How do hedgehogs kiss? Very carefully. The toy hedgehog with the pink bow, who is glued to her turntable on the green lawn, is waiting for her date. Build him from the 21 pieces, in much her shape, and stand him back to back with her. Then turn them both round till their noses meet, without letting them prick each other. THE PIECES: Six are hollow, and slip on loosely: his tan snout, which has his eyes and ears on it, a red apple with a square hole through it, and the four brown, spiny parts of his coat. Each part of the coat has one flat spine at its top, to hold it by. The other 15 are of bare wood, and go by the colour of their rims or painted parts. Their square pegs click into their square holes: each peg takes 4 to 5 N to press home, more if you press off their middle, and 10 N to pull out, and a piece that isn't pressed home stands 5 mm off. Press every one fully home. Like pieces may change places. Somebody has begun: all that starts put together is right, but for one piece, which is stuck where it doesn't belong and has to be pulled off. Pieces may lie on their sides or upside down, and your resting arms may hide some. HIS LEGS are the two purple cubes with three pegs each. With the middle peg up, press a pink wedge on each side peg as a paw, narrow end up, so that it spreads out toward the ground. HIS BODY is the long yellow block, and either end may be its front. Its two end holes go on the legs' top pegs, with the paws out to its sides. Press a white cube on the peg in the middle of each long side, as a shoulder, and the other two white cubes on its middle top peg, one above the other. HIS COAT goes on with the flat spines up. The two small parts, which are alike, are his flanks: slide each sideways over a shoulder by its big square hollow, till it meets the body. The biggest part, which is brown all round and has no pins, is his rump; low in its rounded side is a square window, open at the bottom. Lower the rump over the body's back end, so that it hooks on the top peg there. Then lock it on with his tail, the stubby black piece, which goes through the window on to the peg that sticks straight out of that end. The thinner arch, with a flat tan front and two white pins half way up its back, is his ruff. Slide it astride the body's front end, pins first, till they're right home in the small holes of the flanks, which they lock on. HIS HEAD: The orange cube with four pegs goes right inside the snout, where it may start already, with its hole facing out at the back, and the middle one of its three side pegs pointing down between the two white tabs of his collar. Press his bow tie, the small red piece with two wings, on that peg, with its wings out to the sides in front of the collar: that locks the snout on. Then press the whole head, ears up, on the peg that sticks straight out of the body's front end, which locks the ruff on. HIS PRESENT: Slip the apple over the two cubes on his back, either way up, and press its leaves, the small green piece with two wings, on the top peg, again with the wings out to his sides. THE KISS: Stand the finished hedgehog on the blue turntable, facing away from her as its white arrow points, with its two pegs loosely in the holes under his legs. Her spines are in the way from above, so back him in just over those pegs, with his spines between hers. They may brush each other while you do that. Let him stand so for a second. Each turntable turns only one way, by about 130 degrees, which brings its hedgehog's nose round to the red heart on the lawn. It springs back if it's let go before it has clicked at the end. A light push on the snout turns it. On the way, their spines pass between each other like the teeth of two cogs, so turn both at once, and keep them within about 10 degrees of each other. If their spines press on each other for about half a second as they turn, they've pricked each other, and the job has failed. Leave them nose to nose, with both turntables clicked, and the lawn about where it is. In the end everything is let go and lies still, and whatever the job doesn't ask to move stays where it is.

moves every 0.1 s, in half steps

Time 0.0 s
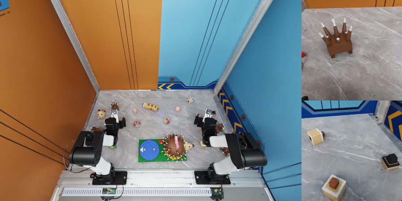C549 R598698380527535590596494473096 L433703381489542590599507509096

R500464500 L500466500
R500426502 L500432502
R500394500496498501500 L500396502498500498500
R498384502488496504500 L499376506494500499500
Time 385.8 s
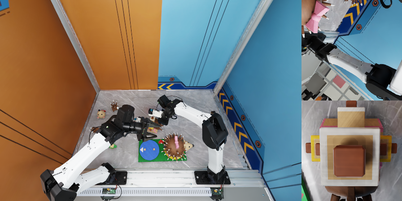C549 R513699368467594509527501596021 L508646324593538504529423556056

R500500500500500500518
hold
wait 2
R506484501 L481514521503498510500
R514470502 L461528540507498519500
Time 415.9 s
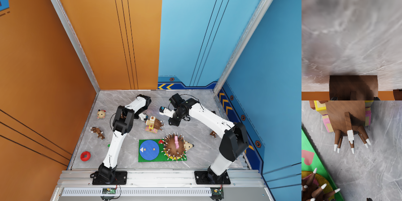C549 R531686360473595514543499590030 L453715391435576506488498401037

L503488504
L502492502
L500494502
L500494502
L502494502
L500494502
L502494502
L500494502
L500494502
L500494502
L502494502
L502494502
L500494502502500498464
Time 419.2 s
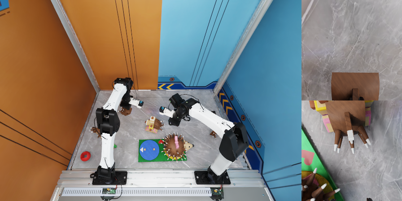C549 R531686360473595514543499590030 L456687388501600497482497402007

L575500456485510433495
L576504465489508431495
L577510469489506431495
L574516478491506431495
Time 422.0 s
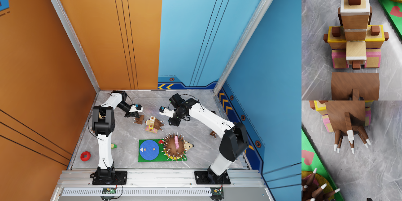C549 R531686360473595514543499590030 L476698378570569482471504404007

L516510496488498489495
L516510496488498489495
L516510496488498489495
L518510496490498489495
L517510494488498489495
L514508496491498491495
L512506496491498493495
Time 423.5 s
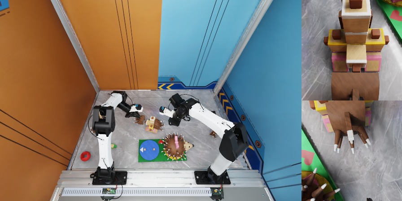C549 R531686360473595514543499590030 L477698378572567481472503404007

L508508497494498497495
L508508497494498497495
L508508497494500497495
L508508497494500497495
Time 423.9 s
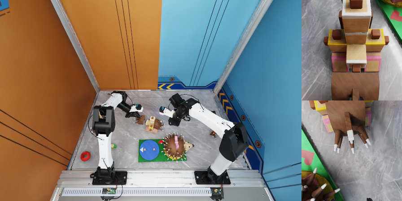C549 R531686360473595514543499590030 L477699378572567481472502404007

L508508497495500497495
L508504497
L508502497
L508502497
L508502497
L508502497
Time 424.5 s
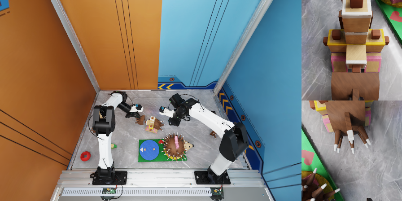C549 R531686360473595514543499590030 L478699378573566480472502404007

L506502497
L504504497
L500504498
L500504500
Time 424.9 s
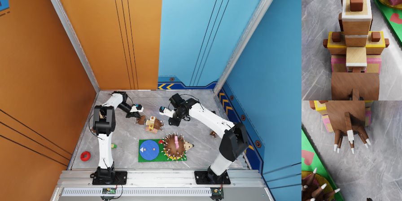C549 R531686360473595514543499590030 L478699377573565480472502404007

L500504500
L500504498
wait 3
L504502497
L509502495
L515502492
L515498494
L510494499
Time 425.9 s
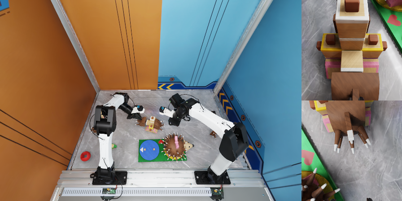C549 R531686360473595514543499590030 L480701375573565478472499404007

L503488504
L499486506
L499486504
L499486504
L499484504
L499484504
L499484504
L499484504
L499484504
L499484504
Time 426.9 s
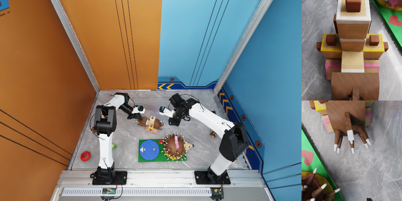C549 R531686360473595514543499590030 L481701375573565478472499404007

L499484504
L498486502
L498486502
L498486502
L498486502
L498486502
L498486502
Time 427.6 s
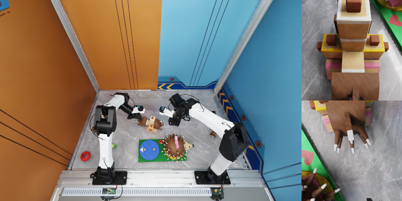C549 R531686360473595514543499590030 L481701376573565478472499404007

L498486502
L498486502
L500488502
L500492502
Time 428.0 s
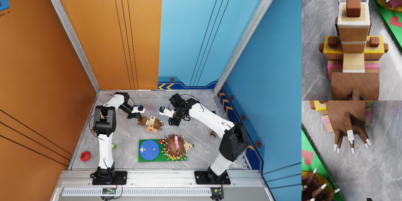C549 R531686360473595514543499590030 L481699376573565479472501404007

hold
hold
hold
hold
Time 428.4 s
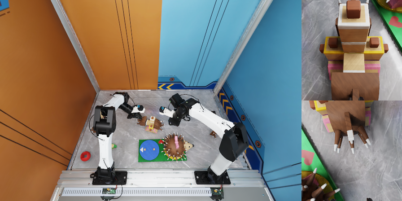C549 R531686360473595514543499590030 L481699376573565479472501404007

L502502502
L506502501
L506502501
L504500501
hold
L504500499
L504500499
L504500499
hold
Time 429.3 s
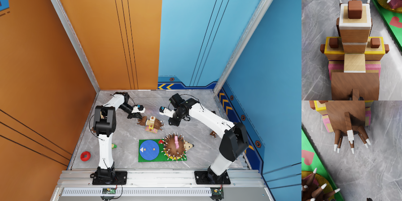C549 R531686360473595514543499590030 L481699376573565480473501404007

hold
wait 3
L502502500
hold
L508502499
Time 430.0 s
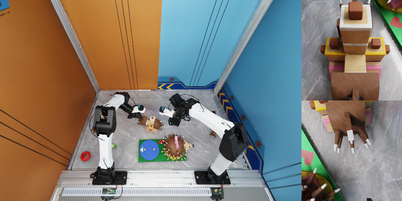C549 R531686360473595514543499590030 L481699376573565480472501404007

L514502496
L515502494
L509502495
L504500497
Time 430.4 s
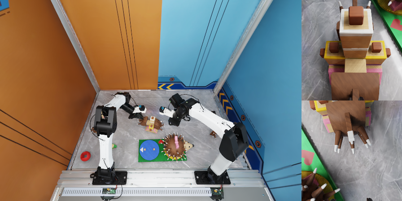C549 R531686360473595514543499590030 L483699376573565479472501404007

hold
hold
L506502497
L510504497
L512506496
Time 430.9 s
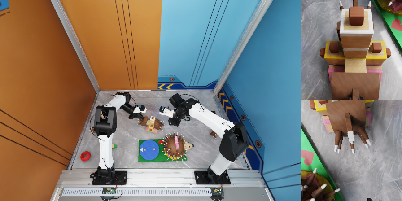C549 R531686360473595514543499590030 L483699376573565480473501404007

L516508496
L514508496
L512508496
L508510497
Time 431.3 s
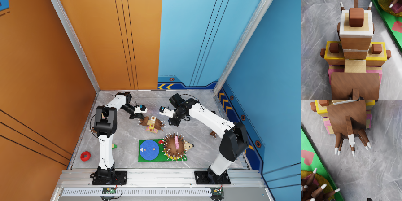C549 R531686360473595514543499590030 L485699375573565480473501404007

L505510495
L502510498
L498510498
L498508498
L498508498
L498510498
L498510498
L498510498
L498508498
L498508498
L498508498
L506506497
L510506497
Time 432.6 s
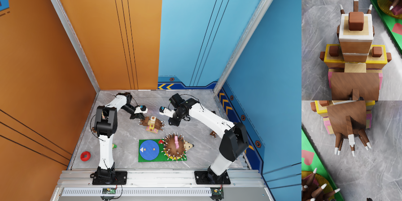C549 R531686360473595514543499590030 L486699375574564480473501404007

L516504496500502500495
L512504498
L512506498
L512508498498502502495
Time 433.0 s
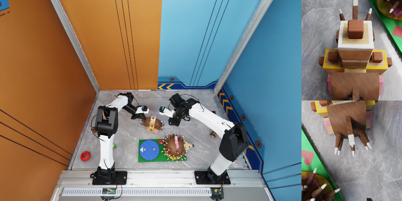C549 R531686360473595514543499590030 L488699375574564479472501404007

L516510496
L512510498
L506510499
L500510500
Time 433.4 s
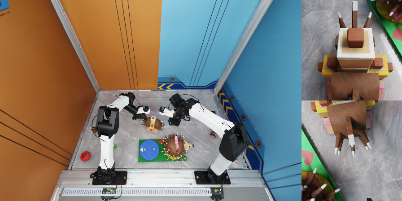C549 R531686360473595514543499590030 L490699374574564478471501404007

L498510502
L498510500
L498510500
L498510500
L498510500
L498510500
L498510500
L498508500
L498508500
L498508500
L498508500
L502508500
L508510497500500500495
L508510497
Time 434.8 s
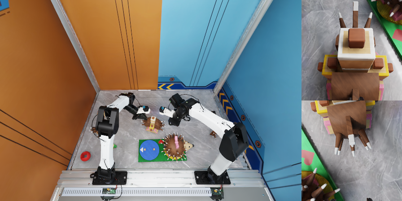C549 R531686360473595514543499590030 L490699374574564479472501404007

L508508497
L506510497
L506510497
L506508497
L506510497
L506510497
L506510497
L506508497
L506508497
L504508497
L504508497
L504508497
L504508497500502502525
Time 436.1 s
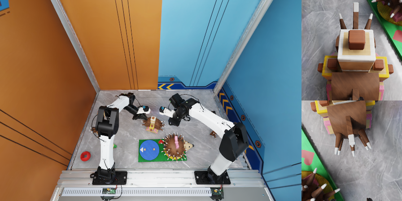C549 R531686360473595514543499590030 L491699374574563479472501404009

L504508497500502502525
L502508498500502502519
L498506498
L496506499
L496506499
L471480506498498500500
L444456516
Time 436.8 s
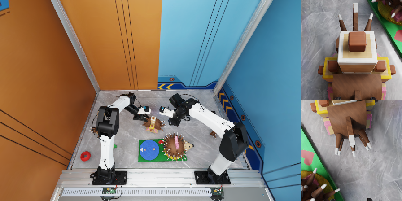C549 R531686360473595514543499590030 L491699374574563479471502404031

L453432512498498502517
L471420508498500502517
L498444488495502505523
L513464478493504505515
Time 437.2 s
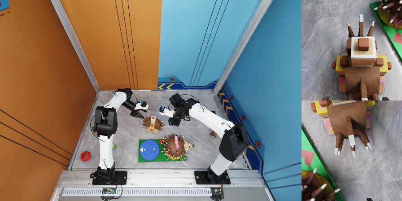C549 R531686360473595514543499590030 L488690377575563481472503404058

L517476477495502505508
L512474486
L507472493
L505472495
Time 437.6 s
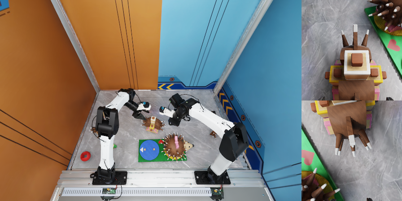C549 R531686360473595514543499590030 L492689374574563478470501404062

L505474495
L508474497
L504478497
L498482498
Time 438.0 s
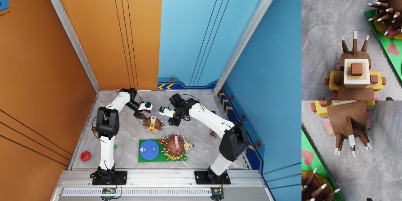C549 R531686360473595514543499590030 L494688373574564478471500404062

L494484501
L492484501
L492484501
L492484501
L492484501
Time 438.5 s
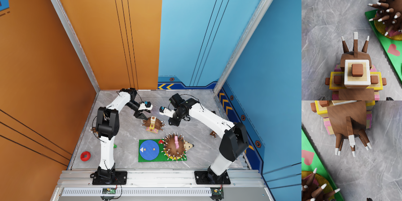C549 R531686360473595514543499590030 L494688374574564478471500404062

L492484501
L492488501
L494492499
L496496499
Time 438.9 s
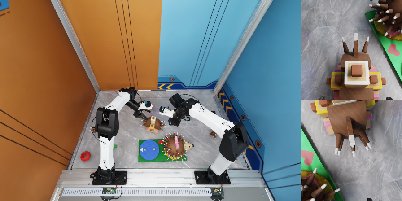C549 R531686360473595514543499590030 L494686373574564479471501404062

L496496499
L498496498
L498496498
L498496498
L496496501
L496496501
L498496500
L498496500
L498496500
L514510496
L525522493
L531530492
L533532493500500500500
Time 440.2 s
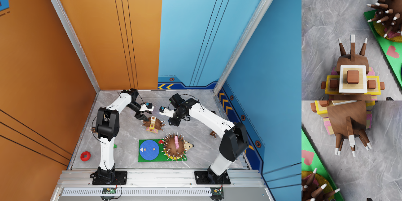C549 R531686360473595514543499590030 L496689372573564478471500404062

L528526500
L523520503
L519516504
L517514504
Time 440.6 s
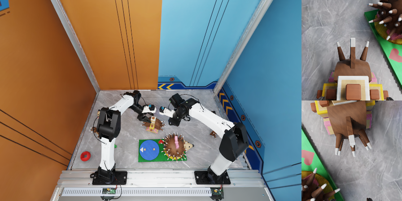C549 R531686360473595514543499590030 L500692371573565478471499404062

L517512504
L516514502
L516514500
L510510501
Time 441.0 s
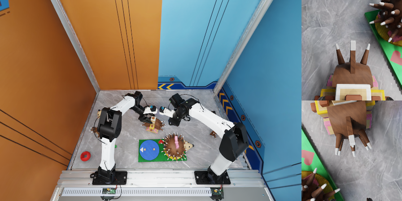C549 R531686360473595514543499590030 L502694370573564477472498404062

L506506503
L503502504
L503502504
hold
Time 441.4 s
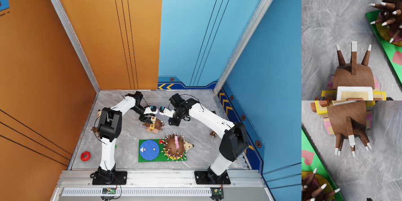C549 R531686360473595514543499590030 L502695370573564478472499404062

hold
hold
L502502502502500500460
L500502502502500500460
L500502500500500500460
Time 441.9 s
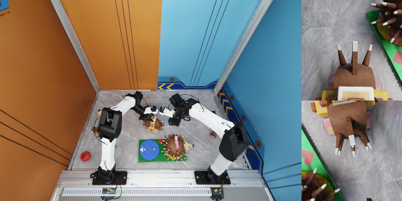C549 R531686360473595514543499590030 L503695370573564478472499404031

L500502500500500500470
L500502500500500500470
L500502500500500500470
R516494514504508501500 L500472498
R532486528506514503500 L497442496498500500490
R541482535508518503500 L497424496
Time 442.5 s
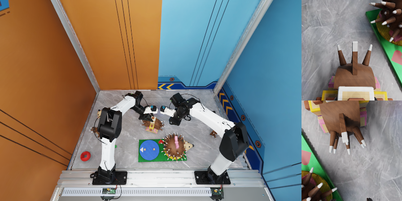C549 R533686362473595515546498589030 L502693370572566478472498404031

R553472545511522505500 L502406498500492498490
R559464551515526506500 L504400497499486494490
R546468540513520506500 L503418495499486494490
R540468539515518506500 L506438501501474494490
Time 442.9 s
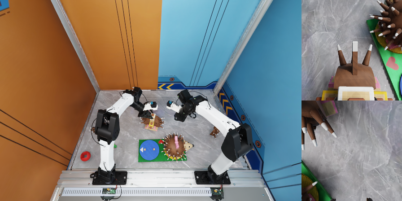C549 R542683368474594522556496582030 L501683370572567482478498402031

R535468536515516506500 L509460505501462494490
R524474529511514505500 L509476507503452494490
R517478520508510503500 L515478518507446491490
R506482511508504503500 L518476532511444490490
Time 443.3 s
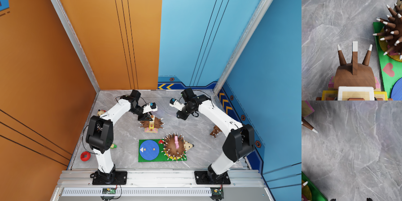C549 R546682371474593526561495579030 L500683365573568496500494400031

R501482510508502501500 L520476542515442488490
R499482510508502501500 L518472546515442488490
R501484508506502501500 L516470546516440488490
R501484508506502503500 L517464548517440490490
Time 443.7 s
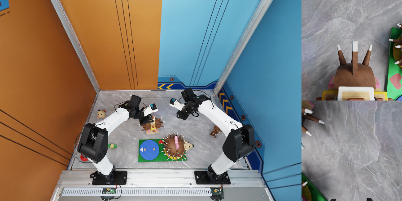C549 R546681371474593526561495579030 L501685365571570513524494403031

R501484508506502503500 L515460548519440489490
R499484508506502503500 L515458548521440489490
R499484508506502503500 L510458547521438489490
R499484508506502503500 L508458547521436489490
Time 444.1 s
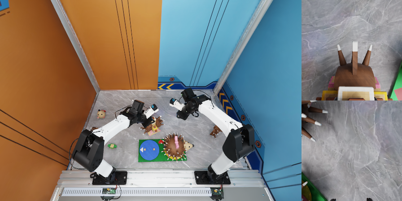C549 R546681371474593526561495579030 L502686365561571534552496415031

R499484508506502503500 L507456550520436487490
R499484508506502503500 L505454550522436487490
R501484508506502501500 L505452550522434487490
R501486506 L502452548522434487490
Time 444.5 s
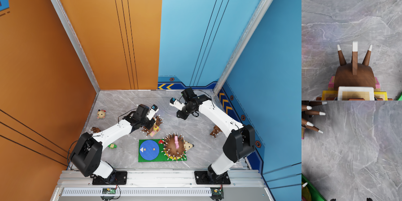C549 R546680372474592528561494579030 L502688365548572549573498431031

R501490506 L502450548522432487490
R501496504 L500450546522432487490
R503496504 L498452545523430489490
R503498504 L496454545523430489490
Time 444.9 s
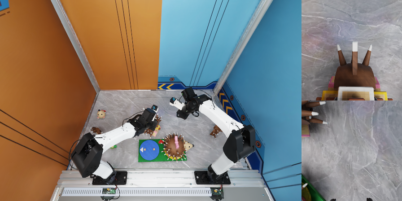C549 R545680372473592528561494579030 L502687365533571562588500453031

R503498504 L496458545521430489490
R503498504 L496462547519430491490
R502498502 L494466543519430493490
R502498502 L493474539518430496490
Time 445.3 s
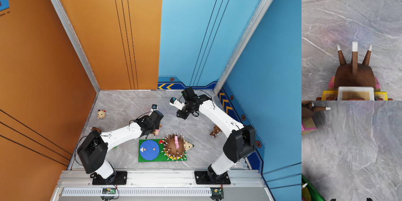C549 R546680372473592528561494579030 L503686366514570570598501480031

L491482536518428496490
L488494534516444498490
L486500530516462498490
L485500526516476500490
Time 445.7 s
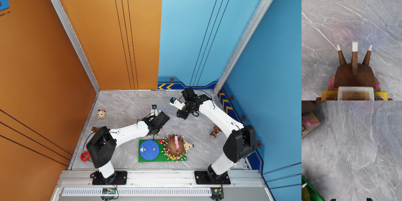C549 R546680372474592529561493579030 L503688367499570572600501500031

L492498527518482500490
L494504527516486502490
L496506527514488502490
L500494526516490500490
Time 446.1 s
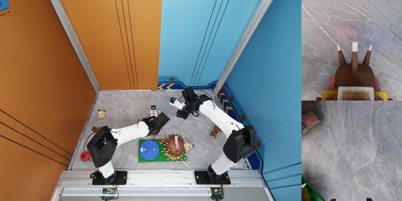C549 R546679372474592529562493579030 L502690367497570572600501503031

L500482526518490500490
L500478528518492500490
L500478526518492500490
L500478526516492500490
L500478526516492500490
L500478526516492500490
L500478526516492500490
L500478526516492500490
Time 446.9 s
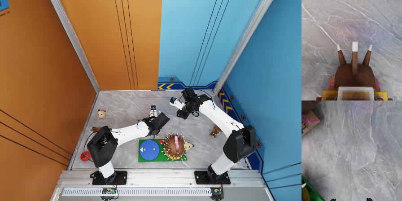C549 R546679372474592529562493579030 L502690367497569572600501503031

L500478526516492500490
L501480524516492500490
L503484520512494500490
L504490514508496501490
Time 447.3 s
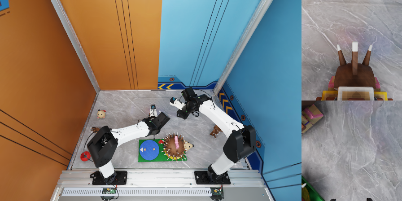C549 R546679372474592529562493578030 L501688369495566575600500506031

L503494510
L505494509
L503494510
L503494510
L505494509
L505494507
L505494507
L505494509
L503494510
L503494510
L505506509
